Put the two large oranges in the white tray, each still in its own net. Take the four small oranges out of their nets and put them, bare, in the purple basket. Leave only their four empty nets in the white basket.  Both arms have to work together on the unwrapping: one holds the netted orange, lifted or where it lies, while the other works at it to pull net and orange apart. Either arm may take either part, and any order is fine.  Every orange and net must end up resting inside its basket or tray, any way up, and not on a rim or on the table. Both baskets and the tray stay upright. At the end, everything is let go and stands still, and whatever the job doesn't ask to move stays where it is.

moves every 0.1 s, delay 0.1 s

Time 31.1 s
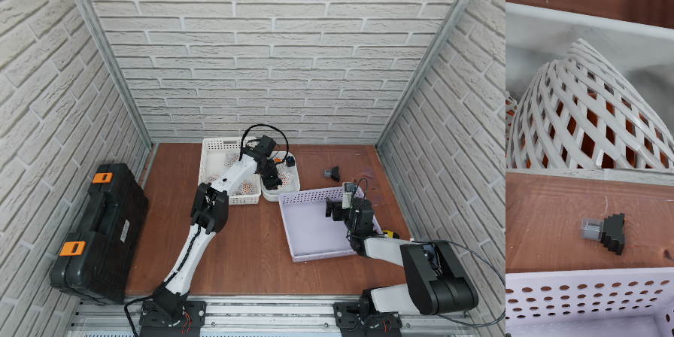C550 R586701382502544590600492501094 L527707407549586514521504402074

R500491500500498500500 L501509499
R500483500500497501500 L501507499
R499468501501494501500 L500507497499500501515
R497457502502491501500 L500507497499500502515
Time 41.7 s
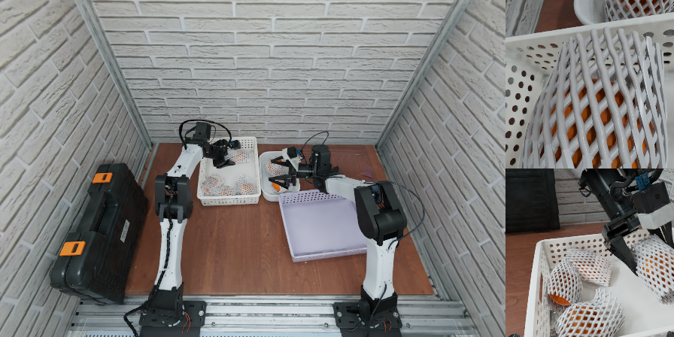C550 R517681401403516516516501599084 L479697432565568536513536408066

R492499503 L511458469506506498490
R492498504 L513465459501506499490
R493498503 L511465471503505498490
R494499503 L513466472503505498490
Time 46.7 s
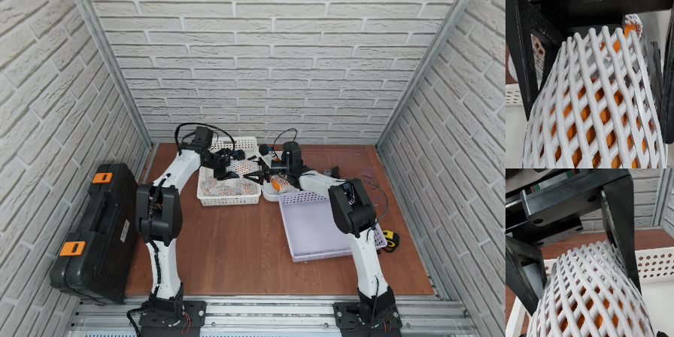C550 R492684406402516509509502600071 L485683404568569525505530405065

R501501499500499500491
R501500500501499500491
R501499500501500500491
R501499501501500500491
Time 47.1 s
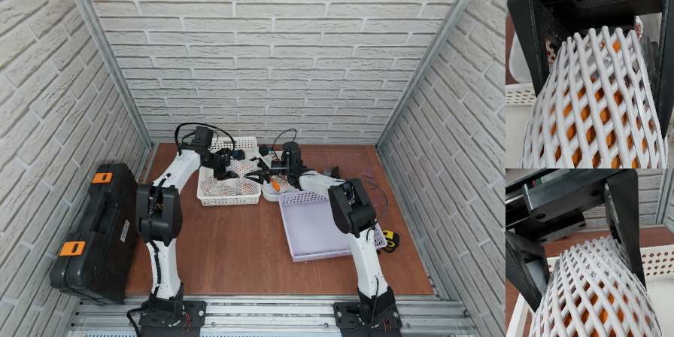C550 R492685405402516508508503600059 L485683404568569525505530405065

R500499500501500500491
R500499500501500500491
R500499500500500500495
R500499501500500500495
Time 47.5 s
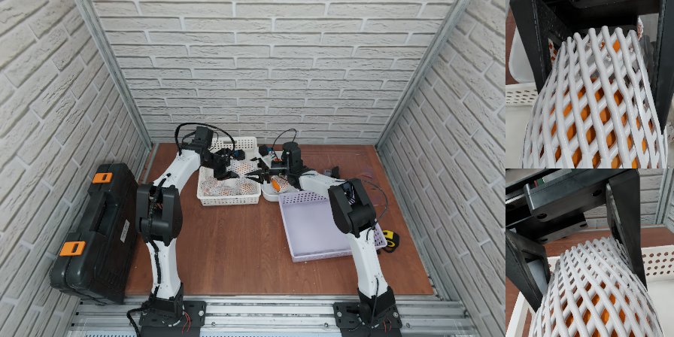C550 R492685405402517508508503600056 L486683404568569525505530405065

R500499500500500500495
R500498500500500501506
hold
hold
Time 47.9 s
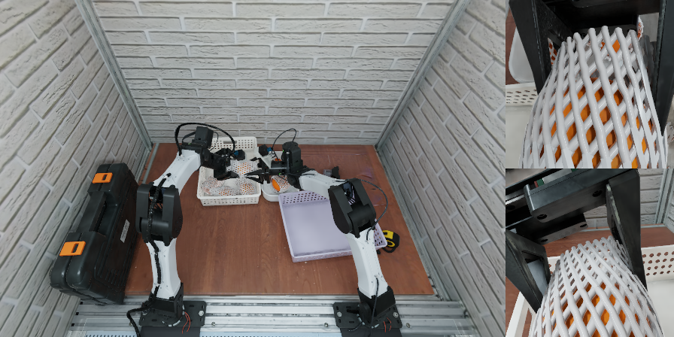C550 R492684405402517508508503600056 L486683404568569525505530405065

R503499500 L497501500
R505499500 L495501500
R512499499 L490501501
R517499498 L486502501
R523499497 L482502501
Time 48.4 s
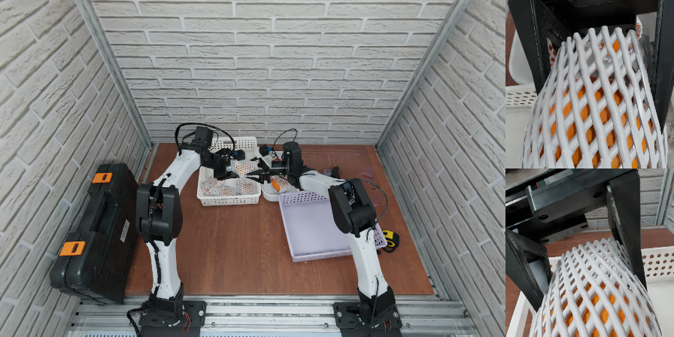C550 R493684405402516507507502600056 L486683404568569525504530405065

R527497498 L476501502
R533493499 L470498504500497501490
R537492502 L463497507501495502490
R543494501500503498500 L457499513501493504490
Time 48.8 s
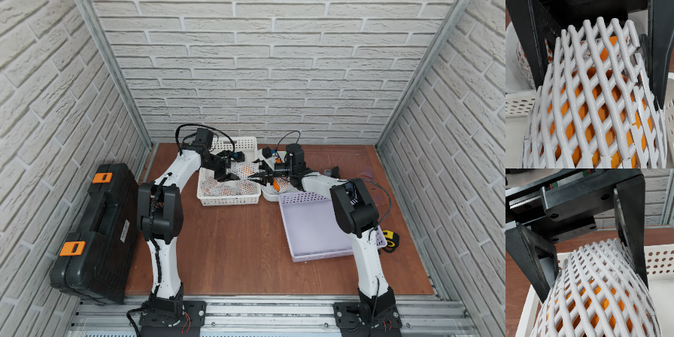C550 R496685403401515505506503600056 L486684403571567520500529404065

R542494496500503498500 L459502516500491504490
R537495482500503496500 L472504523500490504490
R533492470501501496500 L480509530499488504490
R527489468502500496500 L484512532498487504490
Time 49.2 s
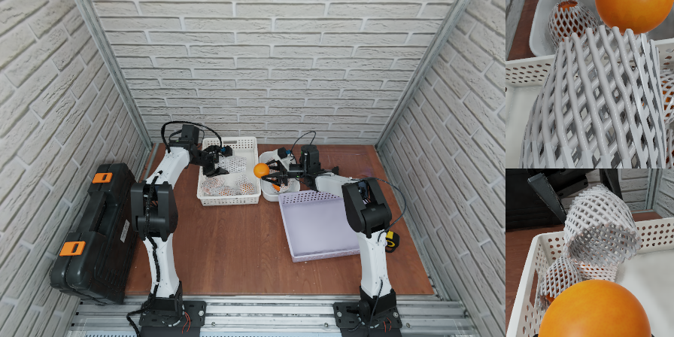C550 R511688403402519510512506599056 L475683410569567528508532405065

R529488469503501496500 L482513538498484504490
R533492469502502495500 L481511541498482504490
R537497466501503494500 L479510546499480504490
R537498466501503493500 L477510547499479504490
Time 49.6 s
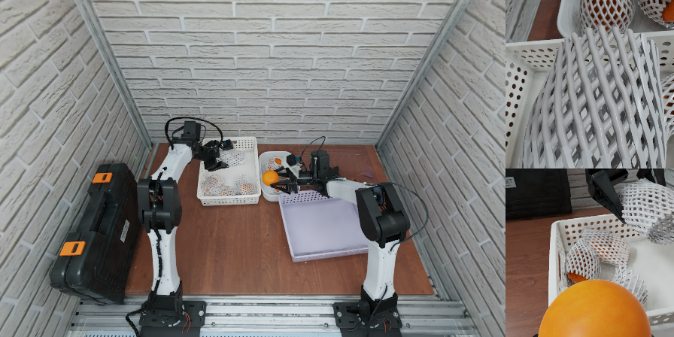C550 R521687393404524513514505599056 L473686423563568537520532407065

R535499465501502493500 L476511546499478504490
R534500465501502493500 L475510545499478504490
R533503466500503493500 L477509536499481503490
R529504468499502494500 L480507526499485503490
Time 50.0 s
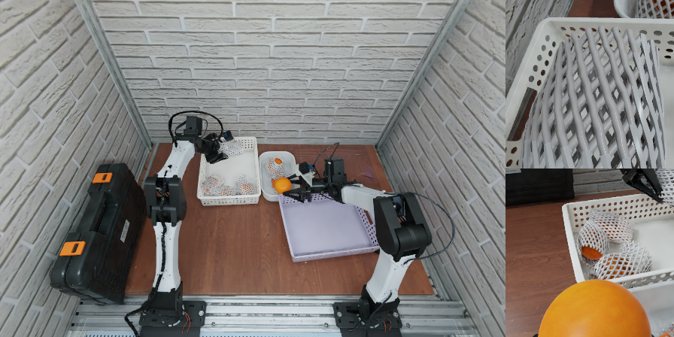C550 R531687385405529515517504598056 L471689435556569546532533411065

R524503473499502494500 L482506517498488503490
R520503477499501495500 L484504514499490503490
R516503479499501496500 L485505511498491503490
R513503482499501496500 L486507506497492502490
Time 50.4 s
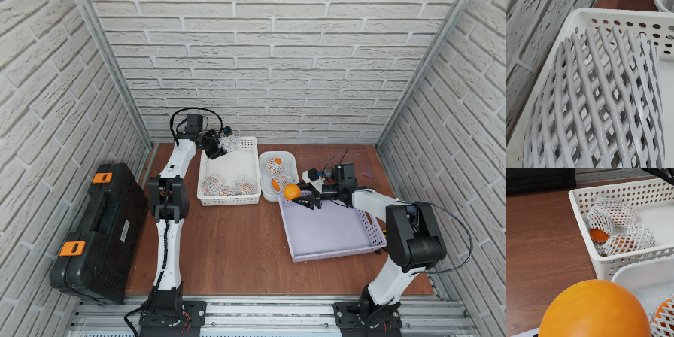C550 R538688378407533517519503598056 L469689441552569551538534414065

R511503483499501497500 L487508504497493502490
R510501485499501497500 L488508501497494502490
R510501486499501497500 L488508501497495502490
R509501486499501497500 L488508501497495502490
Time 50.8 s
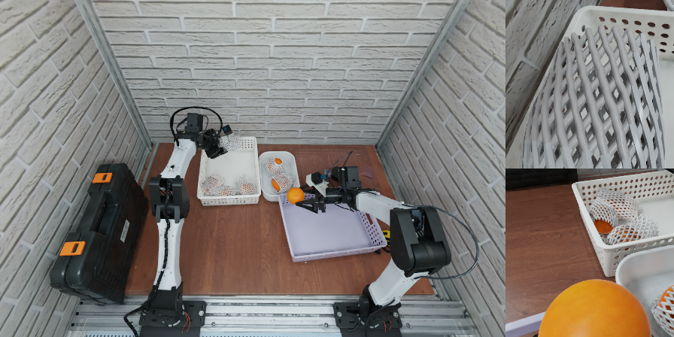C550 R541688375408535518520503598056 L469689442551569552540534415065

R509501486499501497500 L488508501497495502490
R509502486499501497500 L489507501497495502490
R507501489 L492506500498497502490
R505501490 L496503500
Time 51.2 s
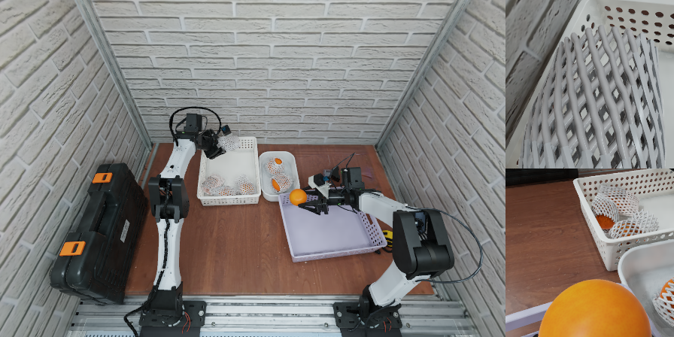C550 R543689374408536518520503598056 L466690442548570552542533416065

R503500491
R502500491
R502500492
R502500492 L501497501
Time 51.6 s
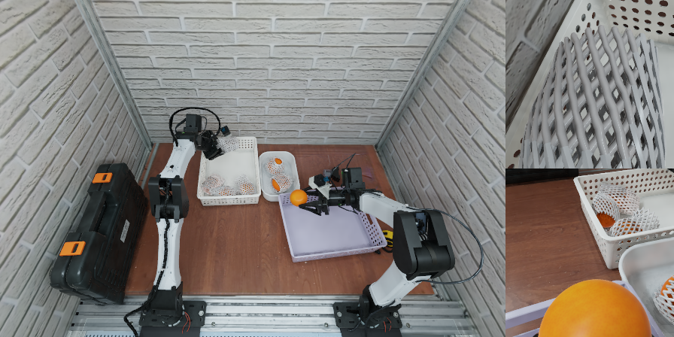C550 R544689373409536518520503598056 L465691442547572552543532416065

R502499494 L501497501
R502500497 L501498501
R501501498
hold
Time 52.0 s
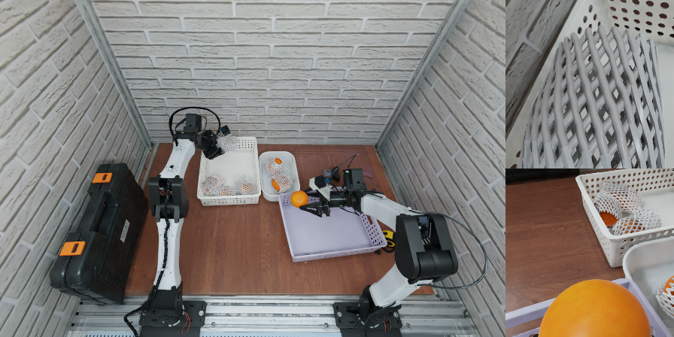C550 R544688372409537518521503598056 L465691442547571552543533416065

hold
hold
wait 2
R500506501500502497500 L504508502
R500513501499504494500 L506516505
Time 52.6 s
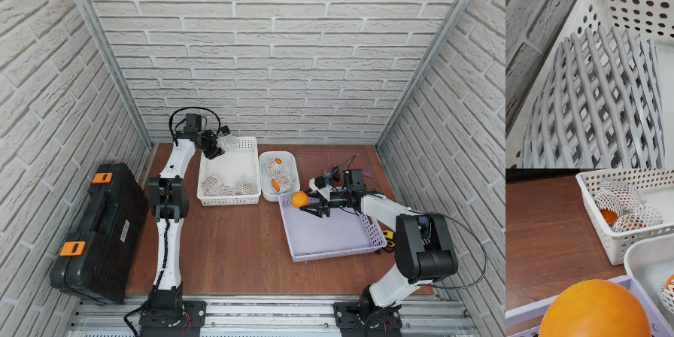C550 R544689371409538518521503598056 L465691442547571552543533416065

R500524501498507489500 L510529510
R500531503498509486500 L511541513
R499529504499508487500 L512540512
R500532506500508488500 L514537511
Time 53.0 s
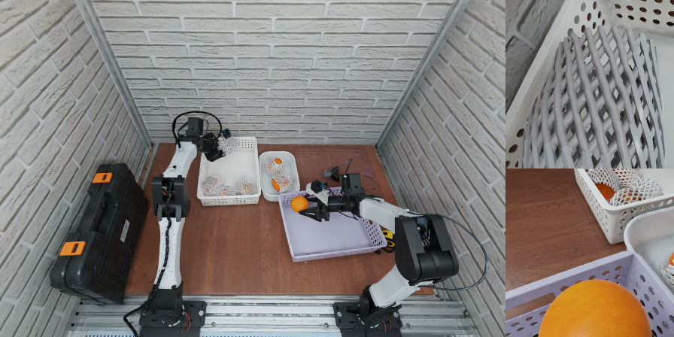C550 R545696370415548522527504596056 L466699445547572552543532416065

R501536507500508488500 L514531512
R500536507500507491500 L511523512
R499534507500505494500 L509519511
R499526508500504497500 L506510509503498500490
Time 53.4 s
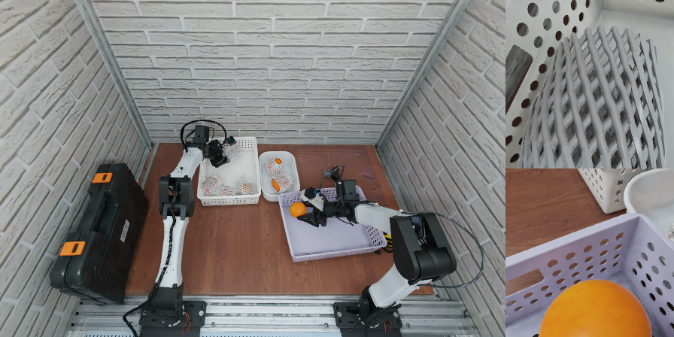C550 R546706370422557526533501594057 L470711447548573550542531415064

R498517507 L505502509503498500490
R497509506 L504497507503498500490
R497506504 L504498505
R497506503500500500524 L504499503502499500514
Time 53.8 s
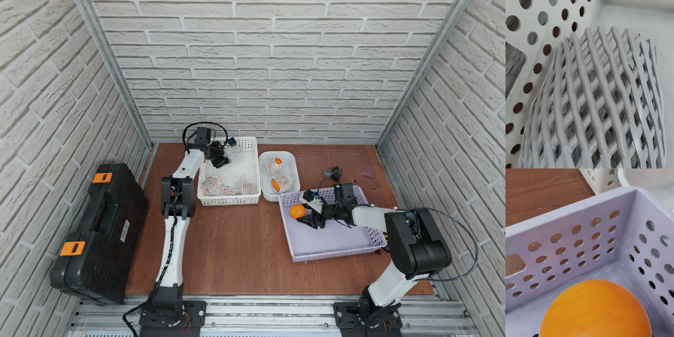C550 R546710371424558529535500594057 L470713448547572551543532415064

R497507502499500500524 L504499503501499500513
R497507501499500500515 L504500502501499500509
R497508501 L503500501
R497506500 L502500501
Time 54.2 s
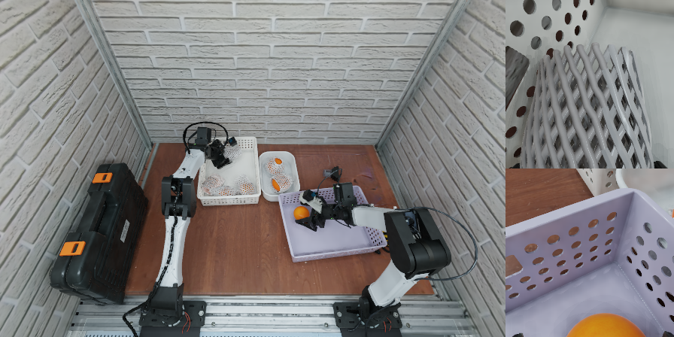C550 R546710372424558529535499594080 L471713449547571552543533416076

R498504500
R500497500 L497496498
R502491499 L495491496
R505479498 L492476491
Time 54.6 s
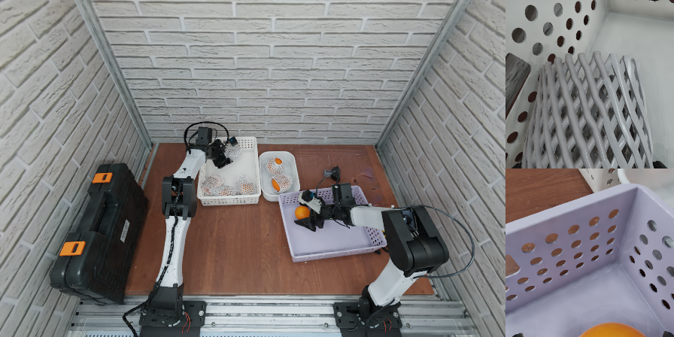C550 R546711372424558529535500594080 L471712449547571552543533416076

R507467498 L488463486500501500500
R507449500503498504500 L486442480503506501500
R506438501506496507500 L481421478507510502500
R504454498504495507500 L484429483508510502500
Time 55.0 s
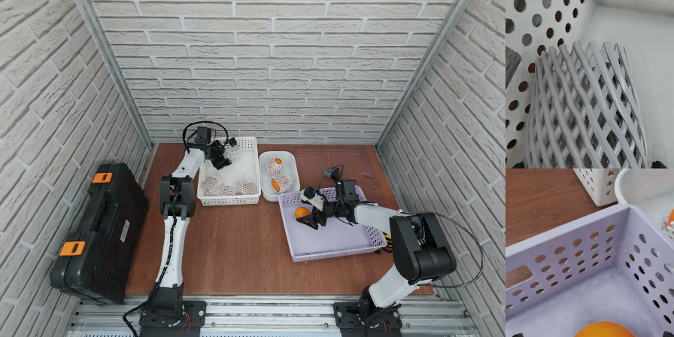C550 R547704371424558529536500593080 L470709446547573550542532415076

R499457494504493509500 L489444477505513502500
R496457493504491511500 L496462471501516504500
R496453495506491511500 L500470468499517504500
R484450500509491513500 L500472462498520505500
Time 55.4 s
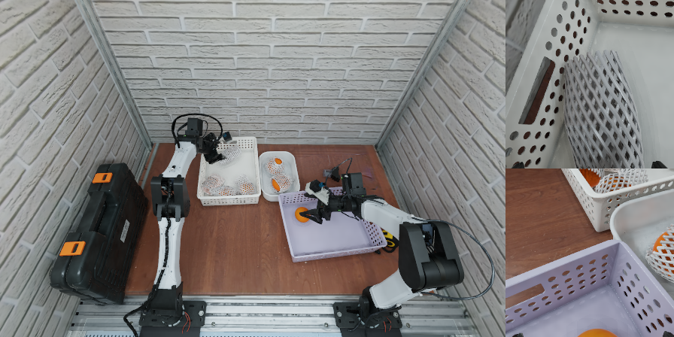C550 R547692372419551528532499595080 L466698441549574547530536412076

R472453501510490515500 L500472456498522505500
R473464501508491513500 L499471461499519504500
R466468505509492513500 L500471461499519504500
R463473509509493513500 L501474461498519504500
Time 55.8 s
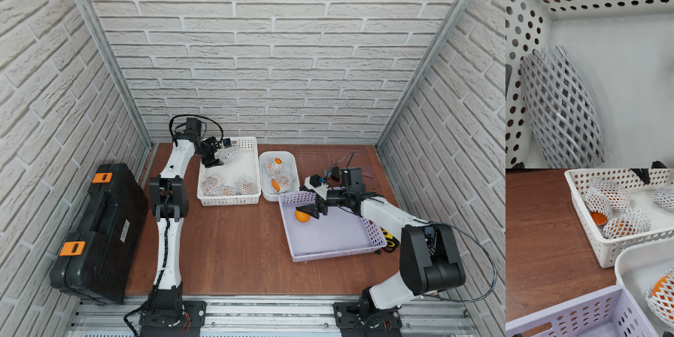C550 R541685372413542525526496597080 L465697433550578536515533407076

R459477512509493513500 L501476460498519503500
R457479512508493513500 L501477457497520504500
R457478514509493514500 L501477454496521504500
R462476513509494513500 L501477457496520503500
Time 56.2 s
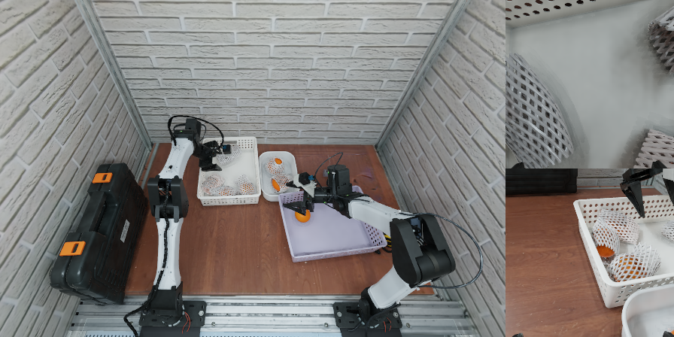C550 R528683375408532521520493598080 L465697424550583524497529404076

R468474513510495512500 L502476454496522504500
R476473511509497510500 L502477452496522505500
R483475510508497508500 L502480455496519504500
R490479507506498506500 L500480458496517505500
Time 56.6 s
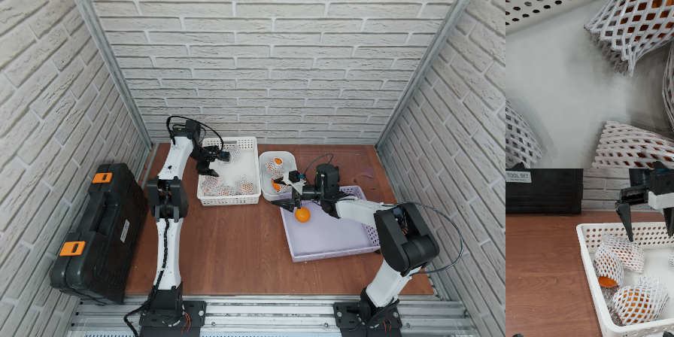C550 R518681377404523518516490598080 L464696415549586512479525406076

R495483506505499504500 L501481460496516504500
R497486503504499503500 L501484462495514504500
R498488503504499502500 L501485465495513503500
R498489502503499502500 L500485468496511503500
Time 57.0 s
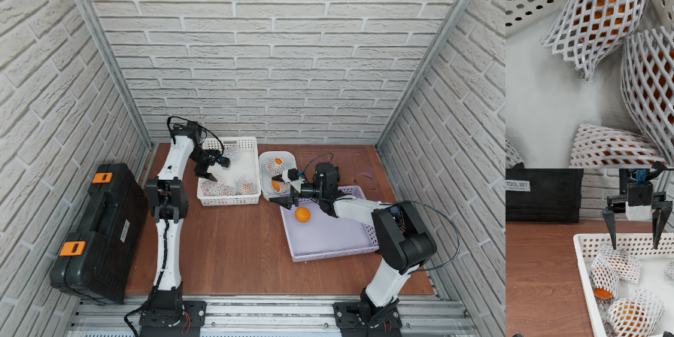C550 R516679378404520519516488598080 L464695408546589503465521409076

R498490502503499502500 L500484472496509502500
R498491502503499501500 L500483473497507502500
R498493501 L500483474497507502500
R499496500 L500482473497507502500
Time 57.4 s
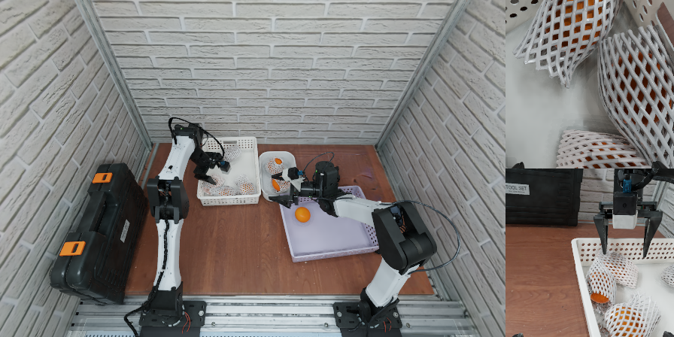C550 R516677379403518519516487598080 L464696405544590499459519411076

L500482475497508501500
L500483476496506501500
L500484479496505500500
L500484481497503500500
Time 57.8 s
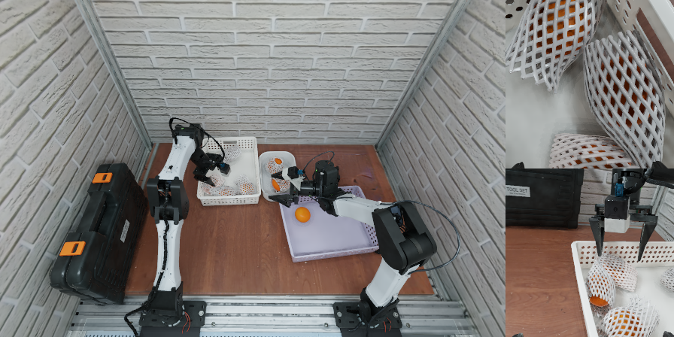C550 R516676379403518518516486598080 L464696403542591496455517412076

L501483483498503500500
L501483484498502499500
L501483484498502499500
L501485485498502499500
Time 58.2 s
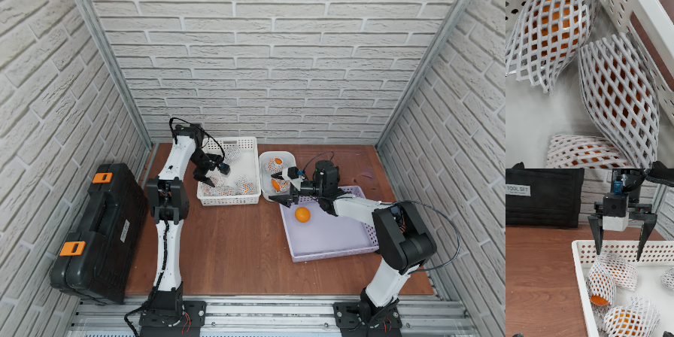C550 R516676379403518518516486598080 L464695402542591496454517413076

L501490488
L501497492
L501502496
L501503498
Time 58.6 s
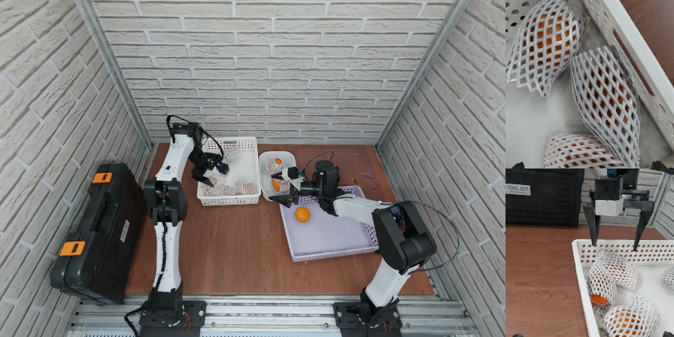C550 R516676379403518518516486598080 L464691399541591494452516414076

L501503500
L501503501
L501501502
L501501502
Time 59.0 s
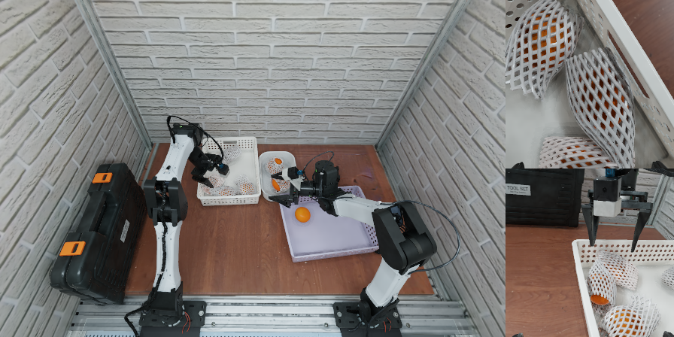C550 R516676379403518518516486598080 L464691398541591493452515413076

L501501502
L501501502
L500501502
L500501502
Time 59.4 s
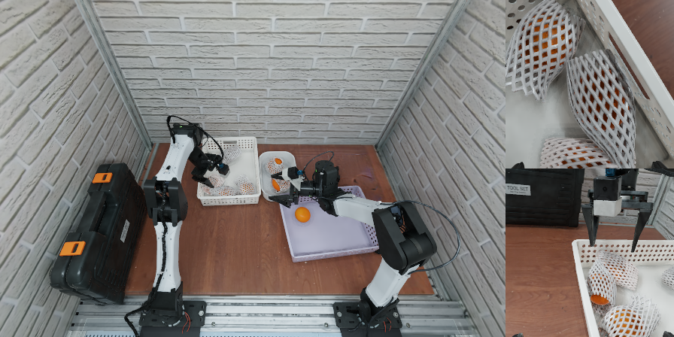C550 R516676379403518518516486598080 L464691398542590493452516413076

L500501502
L500501502
L500501502
L500501502
L500501502
L500501502
L500502502
L500503501
L500503501
L500502500
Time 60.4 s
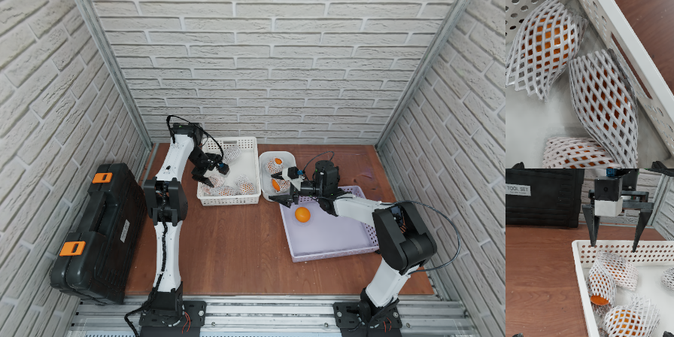C550 R516676379403518518516486598080 L464691398542590494452516414076

hold
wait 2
L501506499497498502500
L502511498495495504500
L504523496491491508500
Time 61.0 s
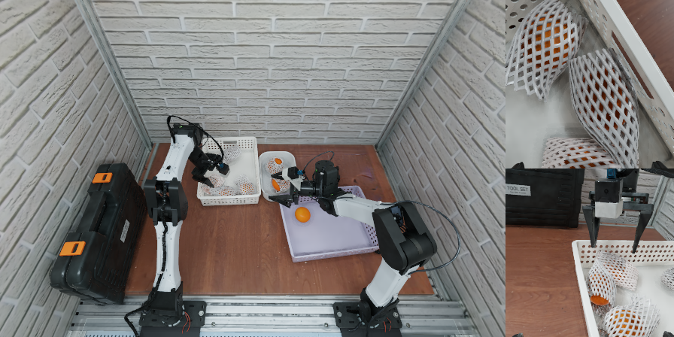C550 R516676379403518518516486598080 L464692398542590493453515413076

L505532494488488511500
L504539493487490511500
L501539494488493509500
L497534495490495508500
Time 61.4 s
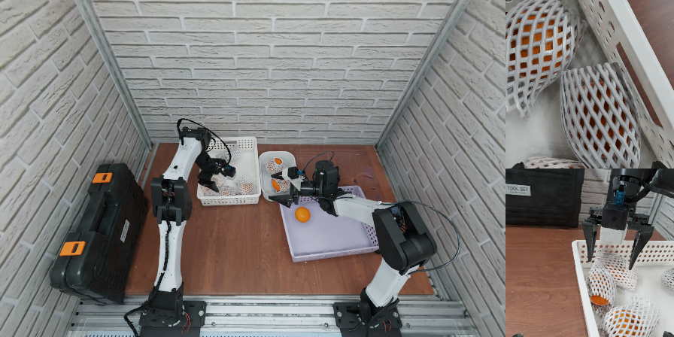C550 R516676379403518518516486598080 L468699397538592487459504409076

L495526495492496507500
L496520494494497506500
L497517494495498505500
L497516494495499505500
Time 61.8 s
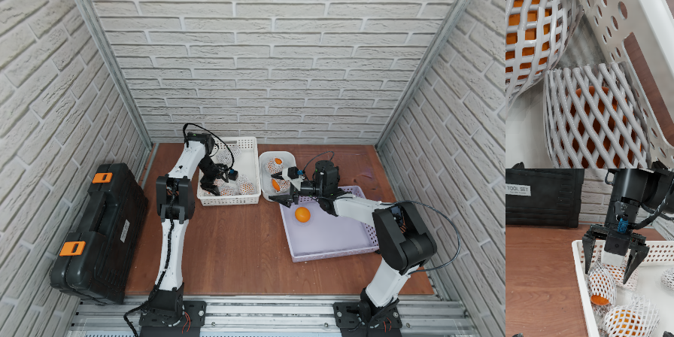C550 R516676379403518518516486598080 L469706396536592482462497408076

L497516495495500505500
L497516495495500505500
L497514495496500505500
L497509496497500504500
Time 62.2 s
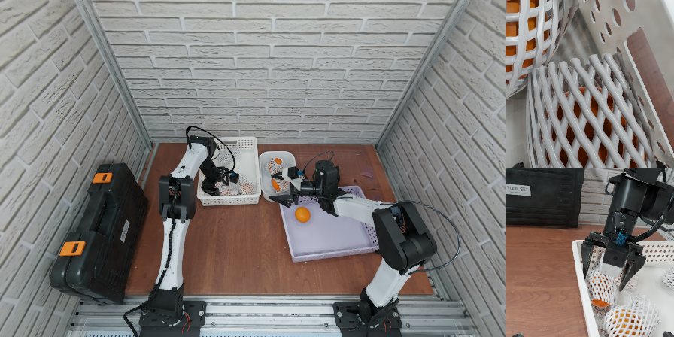C550 R516676379403518518516486598080 L469710396534591478462493408076

L497505496498499504500
L496505496498499504500
L496505496498499504500
L496505496498500504500
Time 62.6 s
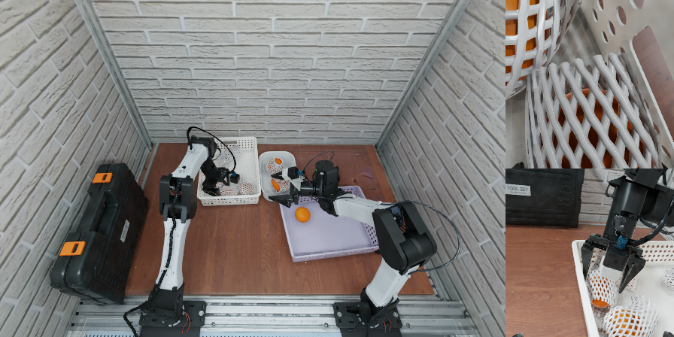C550 R516676379403518518516486598080 L469711396534591478462493408076

L496505495498500504500
L496505495497500504500
L496504496498500503500
L497502497
